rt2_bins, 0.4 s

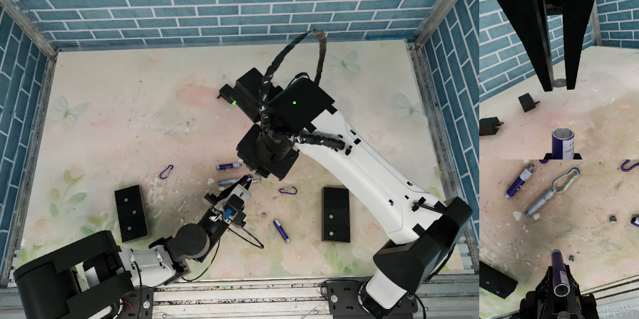R 261 -43 201, -6 23 -97, -59 -79 -15, 7. L 250 -20 144, 79 -61 -2, -60 -77 -24, 12. Camera 52 -13 828, 35 0 -94, -3 -100 -2

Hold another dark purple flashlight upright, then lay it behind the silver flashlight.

0 128 128 128 127 128 128 255 128 127 128 126 128 128 255
